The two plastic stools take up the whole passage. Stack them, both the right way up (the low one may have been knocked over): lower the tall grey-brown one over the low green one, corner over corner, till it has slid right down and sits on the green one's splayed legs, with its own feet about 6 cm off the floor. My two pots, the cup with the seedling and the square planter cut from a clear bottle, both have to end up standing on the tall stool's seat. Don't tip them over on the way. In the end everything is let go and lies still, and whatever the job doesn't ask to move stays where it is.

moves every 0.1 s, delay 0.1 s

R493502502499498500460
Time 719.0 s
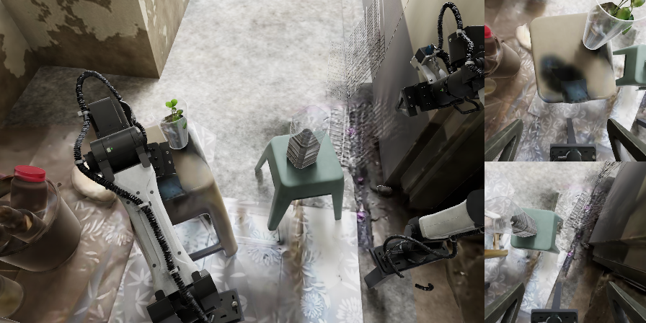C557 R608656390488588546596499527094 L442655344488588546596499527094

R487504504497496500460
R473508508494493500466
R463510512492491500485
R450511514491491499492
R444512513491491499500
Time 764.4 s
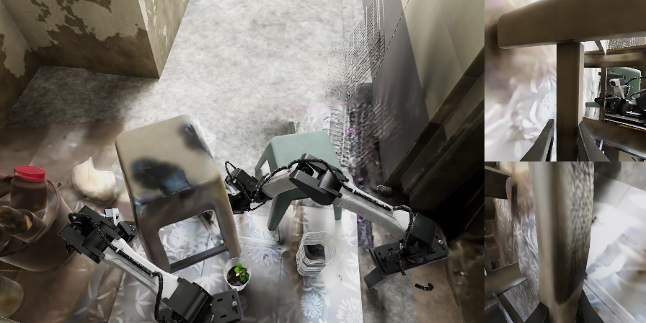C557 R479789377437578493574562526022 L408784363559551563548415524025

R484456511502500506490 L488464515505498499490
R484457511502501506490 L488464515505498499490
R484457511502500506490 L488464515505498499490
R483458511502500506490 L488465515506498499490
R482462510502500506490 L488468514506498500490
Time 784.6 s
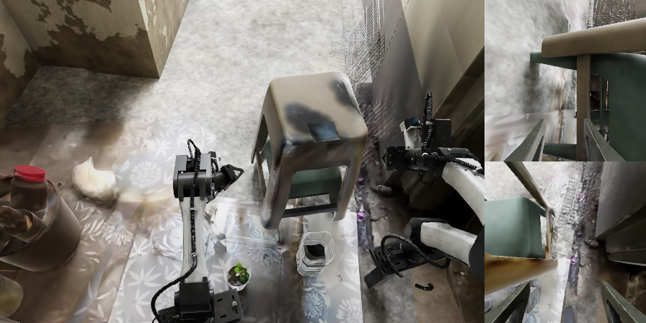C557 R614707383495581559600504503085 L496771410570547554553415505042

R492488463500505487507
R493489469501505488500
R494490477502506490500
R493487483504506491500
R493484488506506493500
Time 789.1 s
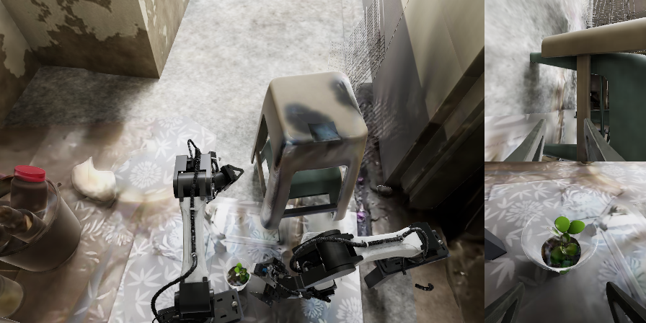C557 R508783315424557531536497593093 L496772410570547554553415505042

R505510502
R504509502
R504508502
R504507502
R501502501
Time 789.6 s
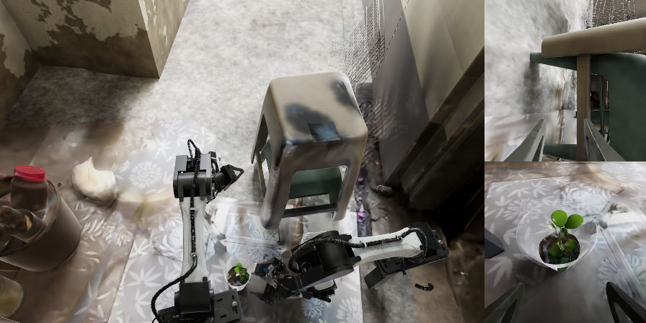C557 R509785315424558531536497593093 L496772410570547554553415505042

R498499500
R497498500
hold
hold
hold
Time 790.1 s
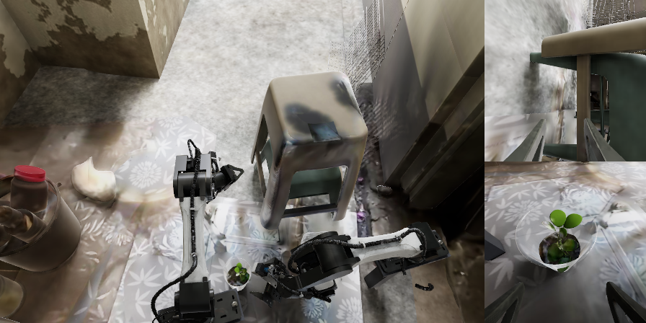C557 R509785315424557531537500593093 L496772410570547554553415505042

hold
R502501500
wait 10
R498501499
R494502498
R489503498
R484504497
R483506498
R485509500501500497500
R487511503501500496500
R487512506501500496500
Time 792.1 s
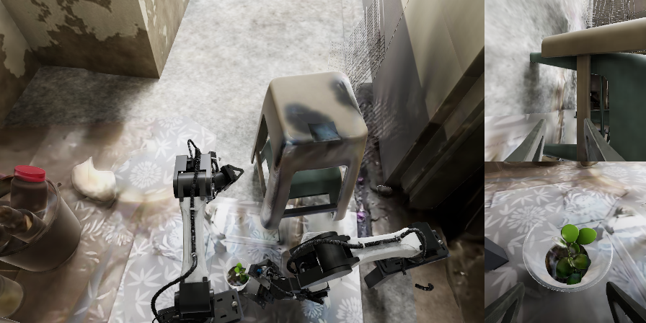C557 R502785314422555531537501593093 L496772410570547554553415505042

R487512507501499496500
R487513507501499496500
R487512506501498496500
R486512504502498497500
R486511504502497497500
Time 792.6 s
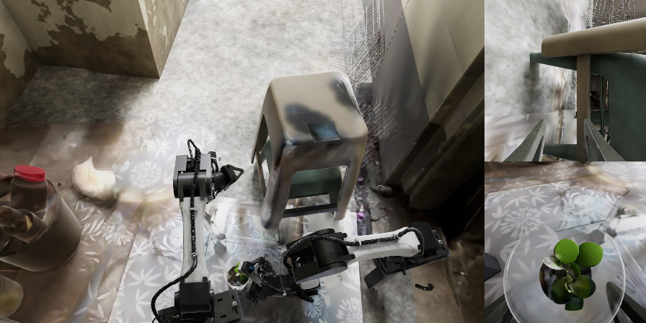C557 R497788317423556532539502592093 L496772410570547554553415505042

R485511504502497497500
R487510504502497496500
R488508504502497496500
R493507502502497496500
R497506500502497497500
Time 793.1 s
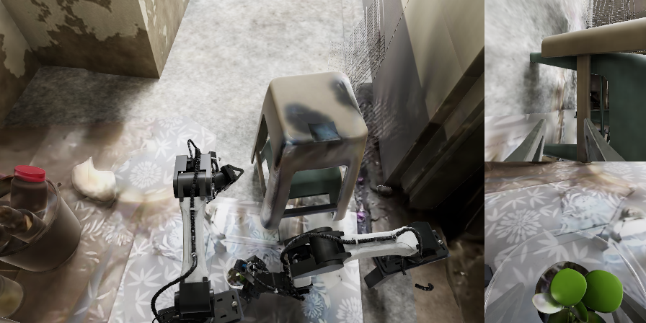C557 R492790319423556532539502592094 L496772410570547554553415505042

R499506499502497497500
R499505499502498497500
R498504499502498498500
R497503499502498498500
R497502499502498498500
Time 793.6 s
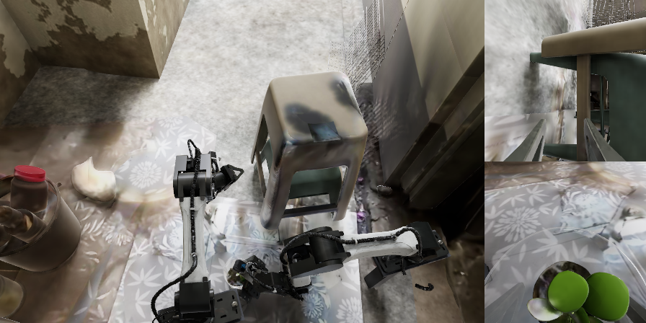C557 R492791319424557531539501592094 L496772410570547554553415505042

R499502499
hold
R501501500500499499494
R501501500500500499494
R501501500500500500488
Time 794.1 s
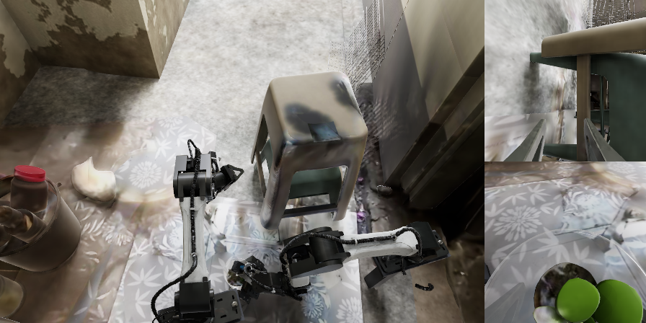C557 R491791319424557531537499593090 L496772410570547554553415505042

R501501501500500500488
R501501501500500500488
R501501501500500500488
R501501500500500500494
R501501500500500500494
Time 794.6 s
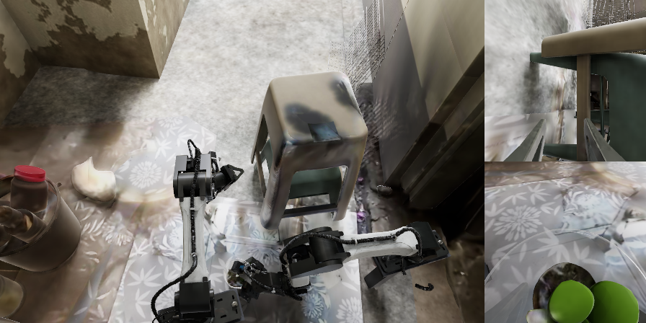C557 R491791319424557531537499593084 L496772410570547554553415505042

R501494501500500500494
R501487501500500500504
R501475501
R500463500
R496458500
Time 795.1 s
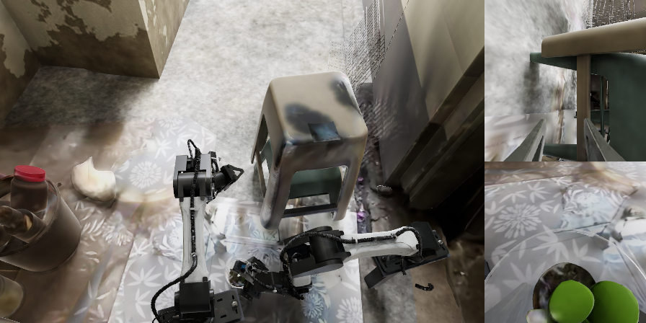C557 R494791319425559530536498593084 L496772410570547554553415505042

R486453499500501504500
R478453498499501508500
R473453498499501511500
R471455498499501513500
R471456498499502513500
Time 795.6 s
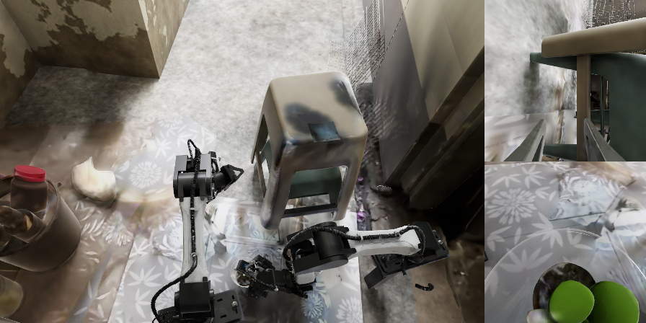C557 R499790320431566530535494593084 L496772410570547554553415505042

R471457498499502513500
R471456498499502513500
R472458498499502513500
R476464499499502512500
R483475500500502509500
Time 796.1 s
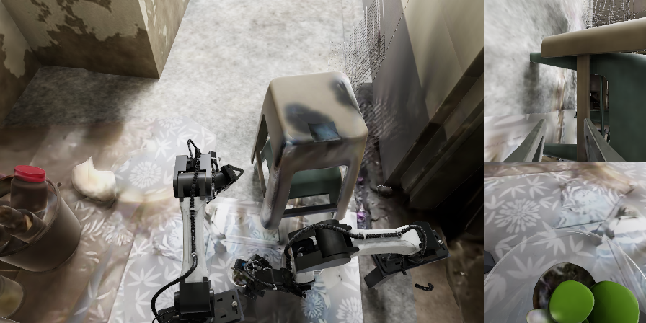C557 R495784319428563530535496593084 L496772410570547554553415505042

R492487501500502506500
R498495502501502503500
R500498502
hold
hold
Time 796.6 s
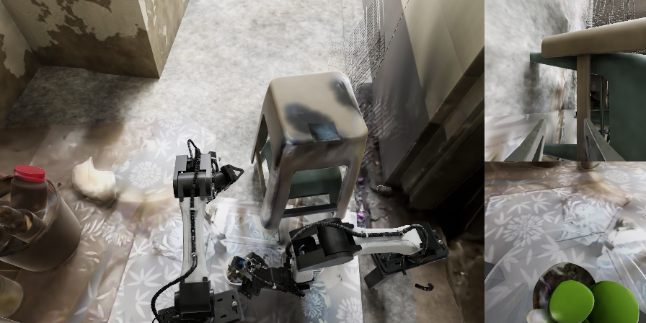C557 R491780319425558531537498593084 L496772410570547554553415505042

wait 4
R501502500
hold
R501502500
R501502499
hold
hold
hold
R502496504499501500500
R504490508499502500500
R508478515500505500500
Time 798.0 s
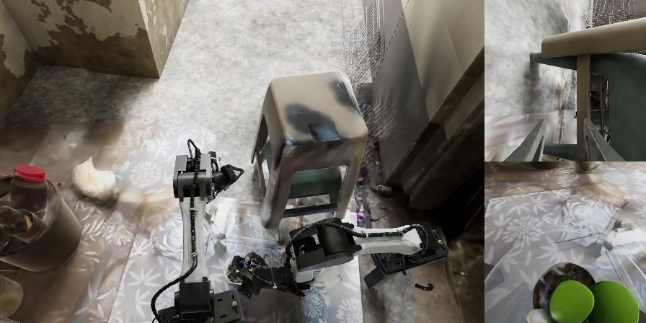C557 R492780320425558532537498593084 L496772410570547554553415505042

R506463521499507501500
R504444529499510503500
R505435534499512503500
R510433537500512501500
R516436537500511499500
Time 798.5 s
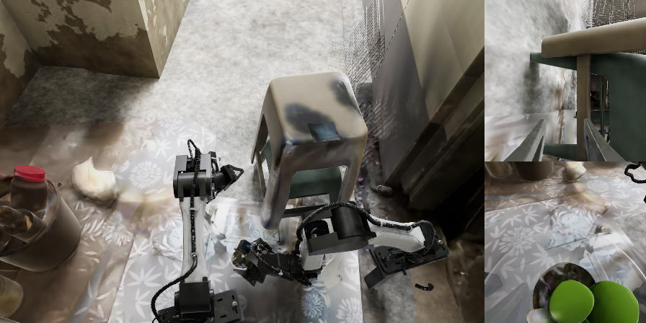C557 R496763329427556538546499589084 L496772410570547554553415505042

R521440535500510496500
R523442532500508495500
R522441529499506494500
R522441526499505494500
R521441523499502493500
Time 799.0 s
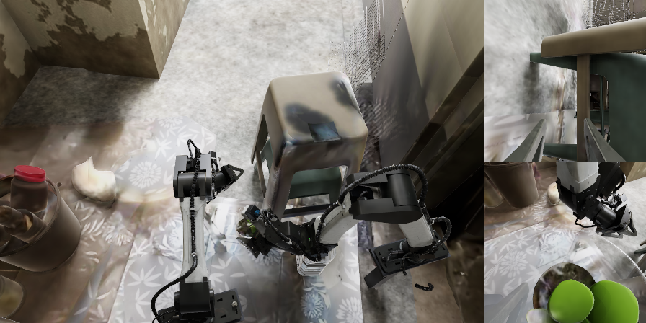C557 R500733342429553547556502583084 L496772410570547554553415505042

R521443518499499491500
R520446513499496490500
R517445509499493489500
R511439505498490491500
R507432503498488492500
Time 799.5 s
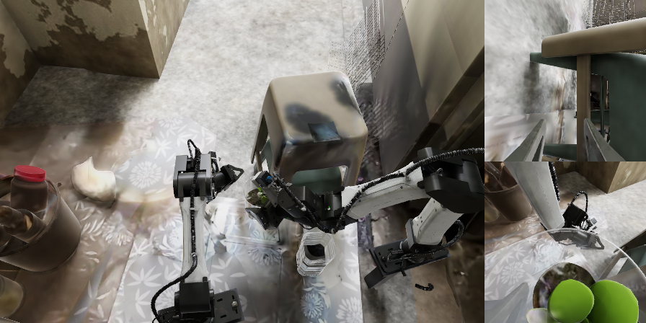C557 R507706352432553551560501580084 L496772410570547554553415505042

R506428500498486493500
R506428497498485493500
R508430497498484493500
R511432498498484493500
R514434504498485493500
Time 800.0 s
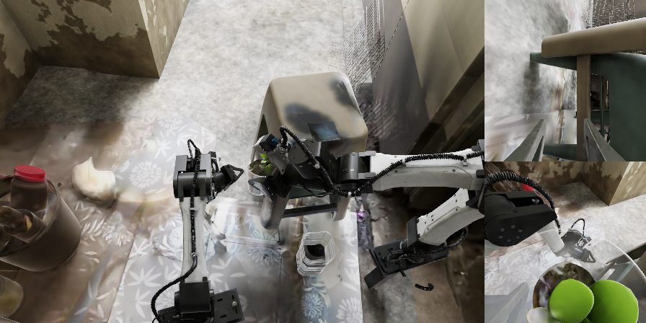C557 R508675357428553545553500585084 L496772410570547554553415505042

R516435507498487494500
R517441512498489494500
R517449515497491495500
R516463521497493494500
R514478526496495492500
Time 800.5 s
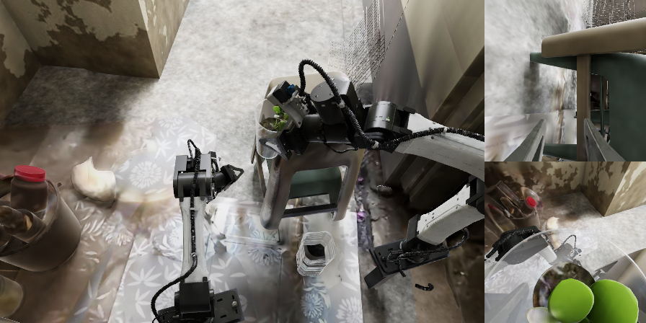C557 R514645367426551544551499586084 L496772410570547554553415505042

R512493533495497491500
R512500537494499492500
R514505544494502494500
R514506549495505496500
R514509555496507498500
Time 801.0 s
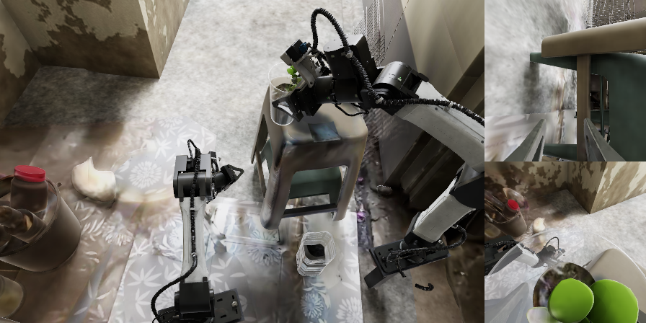C557 R523639388434555551560498580084 L496772410570547554553415505042

R513511559497509499500
R513511561497509500500
R511509562498510501500
R508507555499508502500
R506505548500507502500
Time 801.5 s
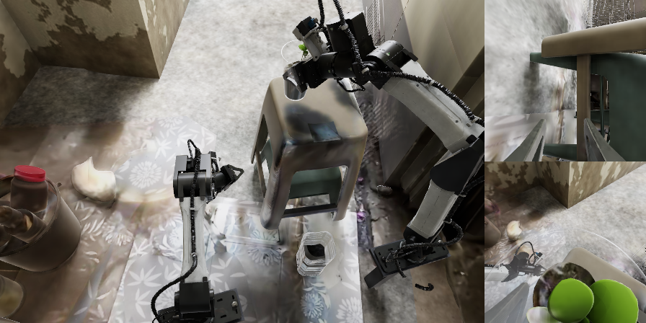C557 R533644414448559562575498566084 L496772410570547554553415505042

R502504538500505502500
R500502533501504503500
R497509522501502503500
R495517513501501503500
R493519508501500503500
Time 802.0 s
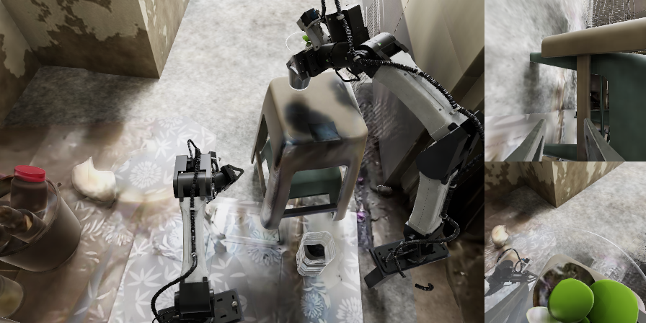C557 R537649427454560566581498559084 L496772410570547554553415505042

R494517503500499503500
R495496501502499505500
R497495499501499504500
R498494498500498503500
R498493498500498503500
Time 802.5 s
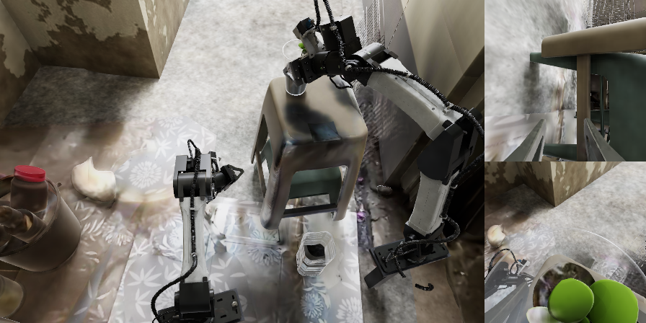C557 R536656429454559566581498558084 L496772410570547554553415505042

R498493497500498503500
R498493497500498503500
R498493497500498503500
R498493497500499503500
R499494497
R498494497
R498494497
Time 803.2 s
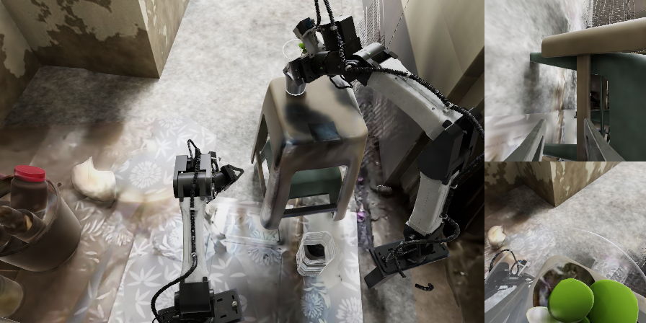C557 R536656429454559566581499558084 L496772410570547554553415505042

R499494498
R499495499
R500497500
hold
hold
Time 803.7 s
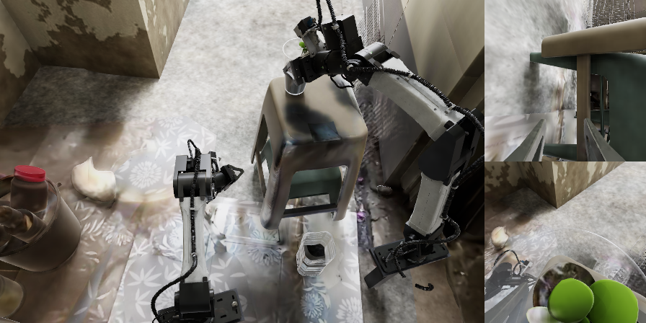C557 R536654428452559566581500559084 L496772410570547554553415505042

hold
R500503501
R500506501
R500509501
R500511500
R500509501
R500509501
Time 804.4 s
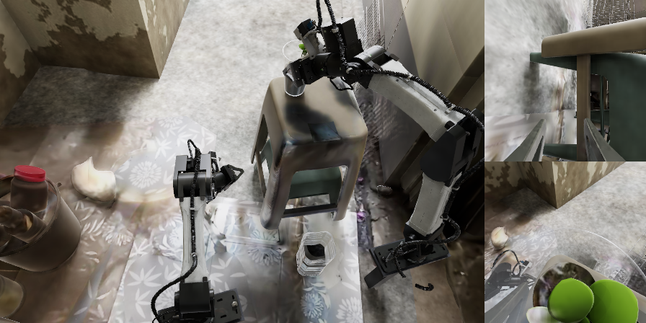C557 R536656428452558566581500559084 L496772410570547554553415505042

R499509501
R500509501
R500509500
R500509500
R500509500
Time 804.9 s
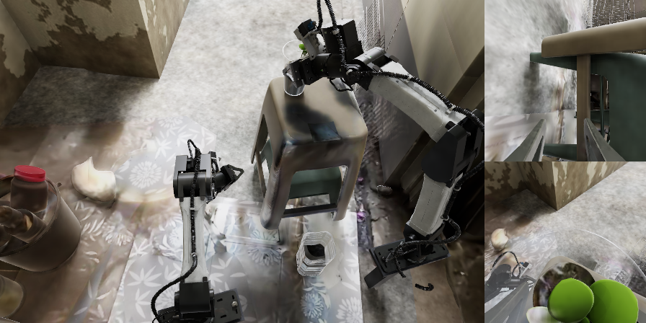C557 R536656428451556567581500559084 L496772410570547554553415505042

R501509500
R500508500
R501508500
R501508500
R500508500
R500508500
R501508500
R501508500
R500508500
R500507500
R501507500
R500507500
R500507500
R500507500
R501507500
R500507500
R500507500
R500507500
R500506500
R501506500
R501506500499500498514
R500506500499500498511
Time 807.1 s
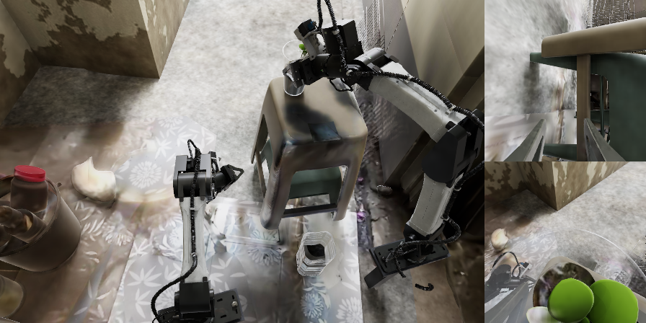C557 R536656428451556567581500559085 L496772410570547554553415505042

R501506500499500498508
R500506499
R500506499
R500506499
R498504499
R496502499
R499498496
R504495493
R508490489
R511485484
R515480479
R518475475
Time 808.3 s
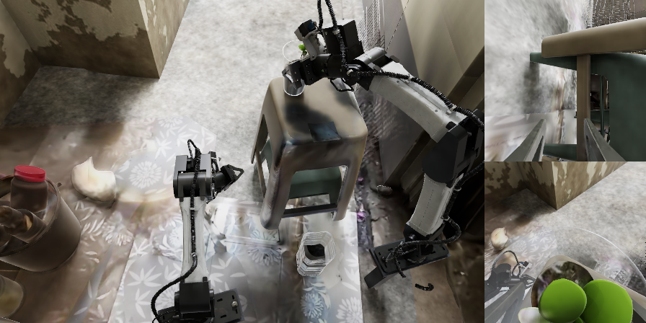C557 R536656427452558566581500559093 L496772410570547554553415505042

R518472469501497500500
R517469464503494502500
R514469457505489503500
R510469453506485504500
R506474445507479504500
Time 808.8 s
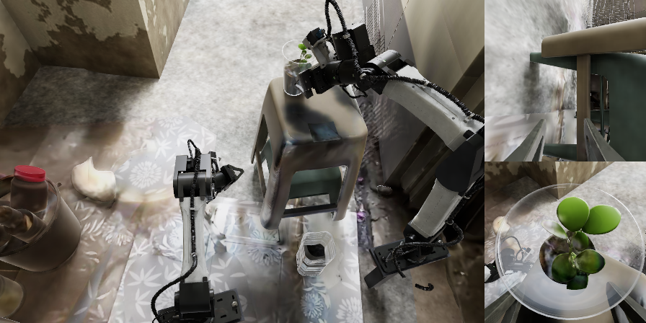C557 R542657417453564561579500562093 L496772410570547554553415505042

R503479439507474503500
R501486427508468503494
R498489419509463504494
R496496414510461505488
R494498414512460507488
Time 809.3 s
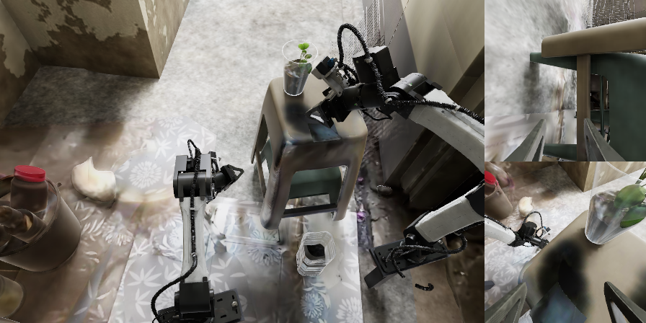C557 R546662393438566544557499582087 L496772410570547554553415505042

R493505418513461509488
R491508423515463511488
R491514436515468511488
R492518446514472511488
R495526461512478509488
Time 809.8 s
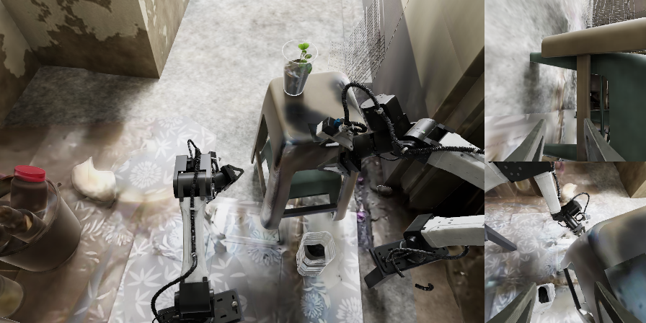C557 R548678362426565516519497598064 L496772410570547554553415505042

R498533469510482507488
R500539478508486505488
R501543484506488504488
R501544491505490503493
R500547496504492502500
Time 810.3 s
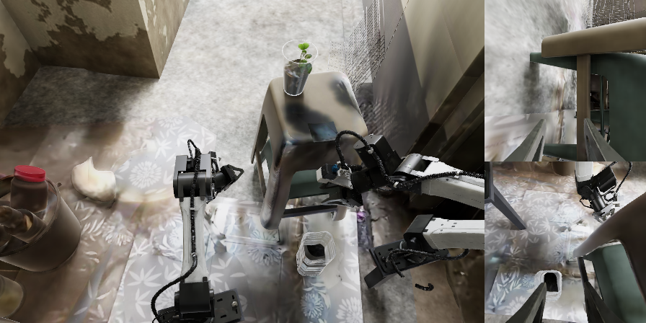C557 R553706349429571503503498600043 L496772410570547554553415505042

R500550500503493501500
R500552503503494500500
R497545506504495502500
R493539509506495504500
R488530513507496506500
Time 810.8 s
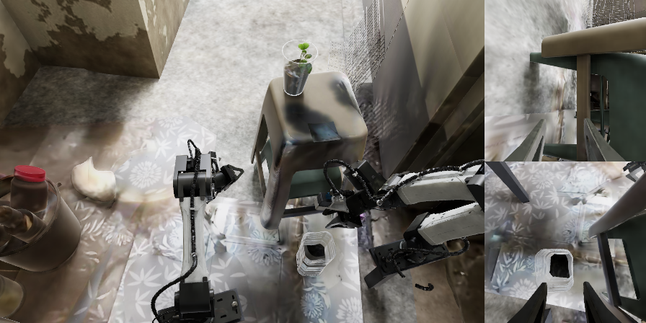C557 R561735344441581492498508600042 L496772410570547554553415505042

R484525515508497508500
R479515517510497510500
R477508517510498510500
R477497517510498511500
R480491516509498510500
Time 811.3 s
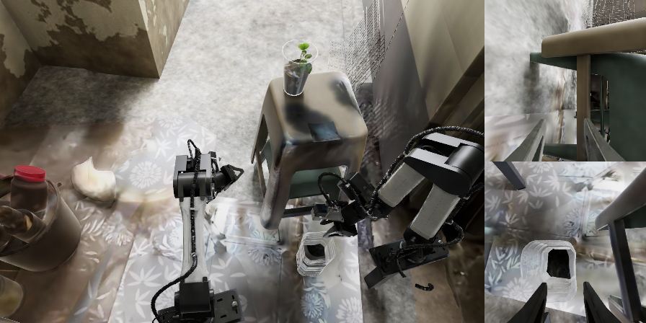C557 R561750344443582491497509600042 L496772410570547554553415505042

R483489513508498508500
R487491509506498506500
R489492507504498505500
R491493505504498504500
R492494504503498503500
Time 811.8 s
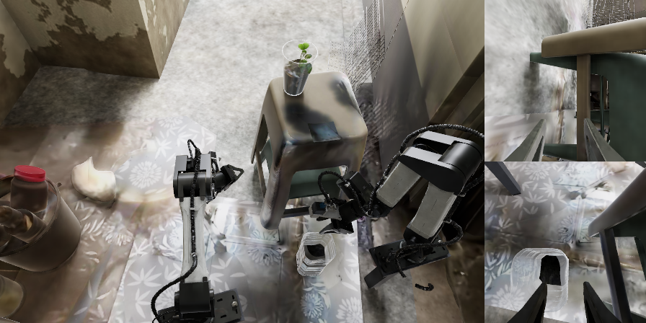C557 R559749346439579495497504600042 L496772410570547554553415505042

R493494504503498503500
R494495504502499502500
R495495504
R495495504
R496496503
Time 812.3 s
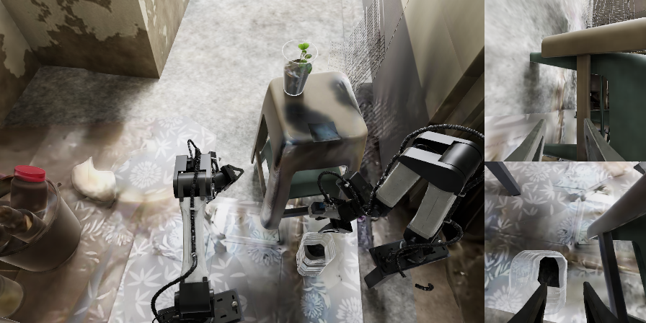C557 R558748347438579495495502600042 L496772410570547554553415505042

R498497501
R499498500
hold
hold
hold
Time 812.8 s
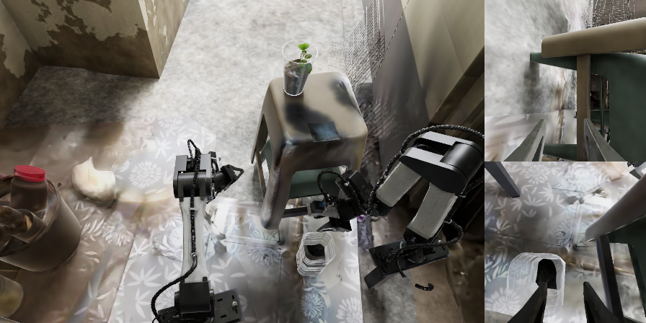C557 R557748347437578496495501600042 L496772410570547554553415505042

hold
R499503498499502500500
R498507497499504500500
R497514497499505500500
R499522498498507499500
R502528498498507498500
R501527501499506498500
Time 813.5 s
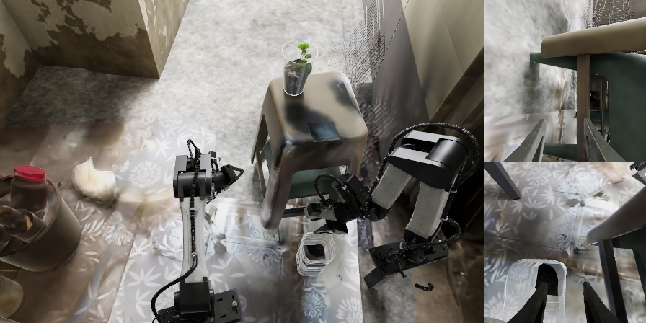C557 R554751346436577496495501600042 L496772410570547554553415505042

R499525503500505499500
R497524505501505500500
R496520506502505501500
R495516507502505501500
R497510507502505501500
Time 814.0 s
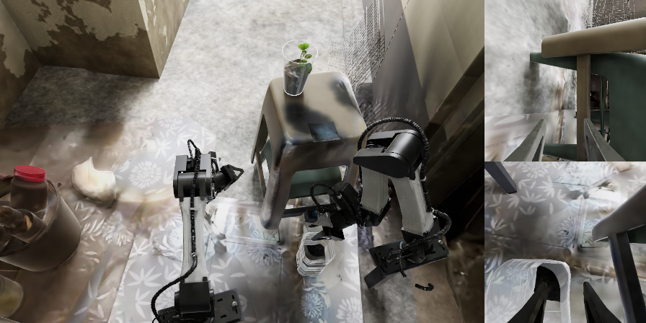C557 R554760345437578495496503600042 L496772410570547554553415505042

R499506506501504500500
R503506504500504499500
R505507501499504498500
R506507501499504497500
R506508501499504497500
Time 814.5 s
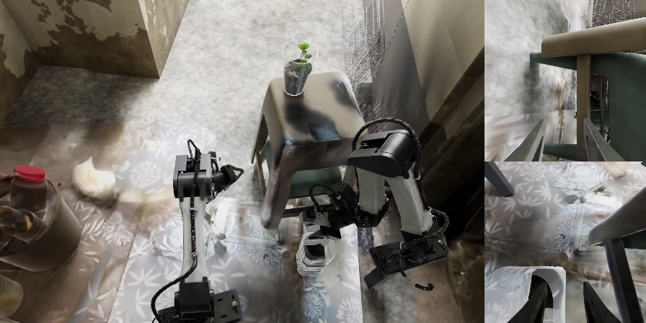C557 R552760346435576498497500600042 L496772410570547554553415505042

R506507500499503497500
R505505500499502498500
R503502500
R502501500
R502501499
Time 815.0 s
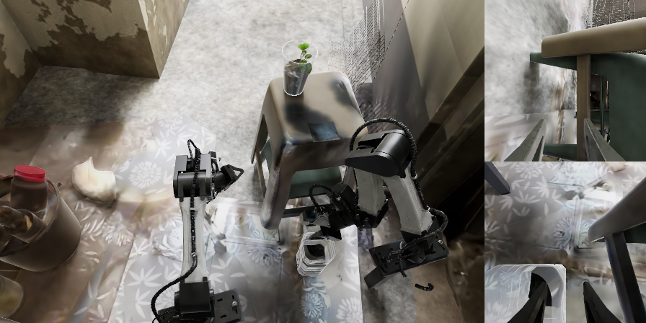C557 R553761347436577499499501600042 L496772410570547554553415505042

R502501499
R502500499
R502500499
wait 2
R500500499500500500460
R500500499500500500460
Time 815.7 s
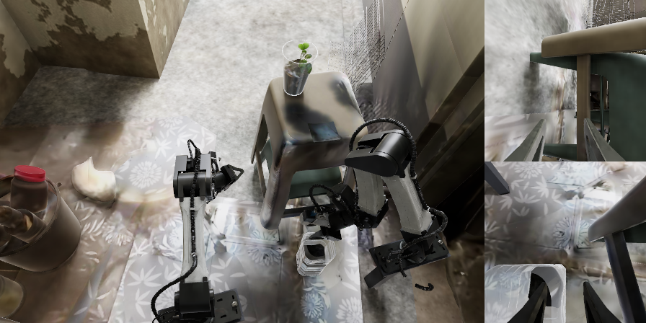C557 R553762347437577499499501600030 L496772410570547554553415505042

R500500500500500500483
R500500500500500500495
R500500500499500500495
R500500499499500500495
R500493499
R500486498
